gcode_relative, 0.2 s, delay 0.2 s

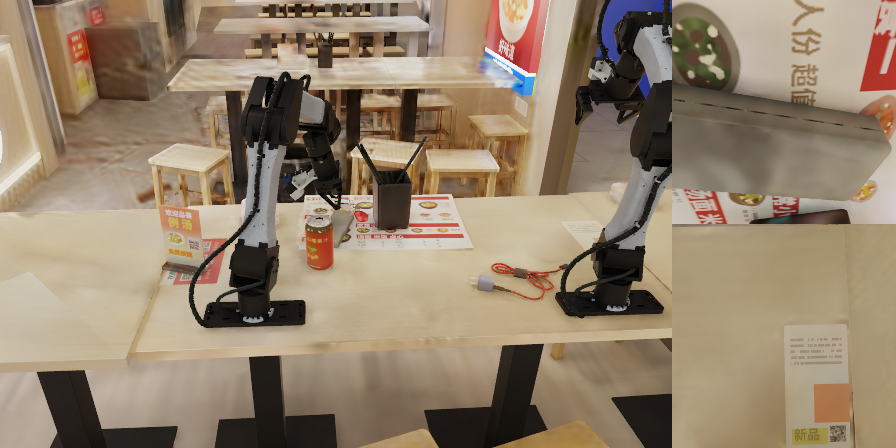R 273 -403 306, 48 0 -88, 0 -100 1, 93. L 362 181 73, 5 -28 -96, 100 -5 6, 36. Camera -886 240 688, 88 -4 -48, -5 -100 0

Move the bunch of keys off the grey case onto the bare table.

T2 G91 G1 X-1.6 Y-0.2 Z0.1 A0.1 B0.2 C0.0 S0.0
